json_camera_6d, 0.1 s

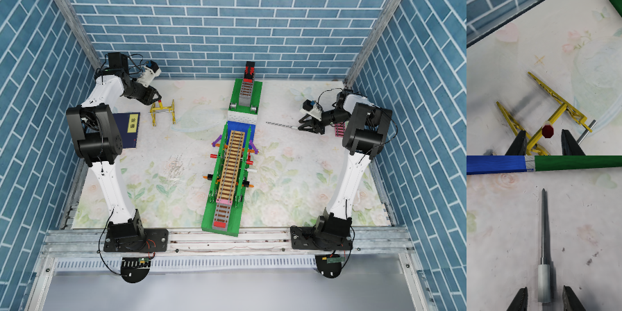R 288 -128 1065, -75 15 64, 24 -84 49, 32. L -307 -236 999, 38 -4 92, 80 51 -31, 33. Camera 890, 2 -49 -87
{"right": {"position": [0.288, -0.128, 1.065], "rotation": [-0.609, -0.523, -0.596, 0.243, -0.839, 0.487], "gripper": 0.032}, "left": {"position": [-0.307, -0.236, 0.999], "rotation": [0.460, -0.859, -0.225, 0.800, 0.511, -0.313], "gripper": 0.033}}

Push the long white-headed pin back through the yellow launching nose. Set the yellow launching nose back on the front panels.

{"right": {"position": [0.280, -0.126, 1.074], "rotation": [-0.611, -0.522, -0.595, 0.250, -0.840, 0.481], "gripper": 0.033}, "left": {"position": [-0.302, -0.228, 1.015], "rotation": [0.456, -0.864, -0.214, 0.801, 0.504, -0.324], "gripper": 0.032}}
